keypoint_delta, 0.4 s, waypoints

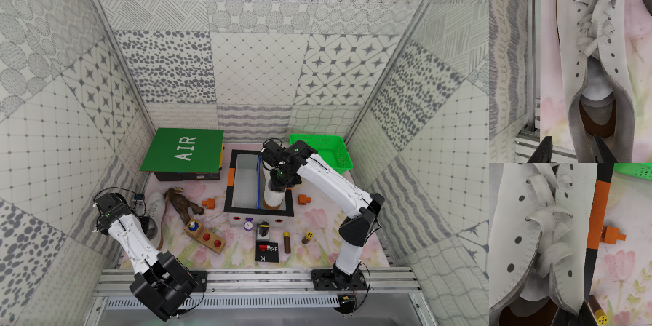R 167 649 426, 13 95 28, 98 -16 10, 9. L -391 751 283, -22 94 25, 98 21 7, 36. Camera 886, 2 77 63, 100 -2 0

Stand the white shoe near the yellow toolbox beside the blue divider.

R487490508513491522496493519 L500500500496499500504501500
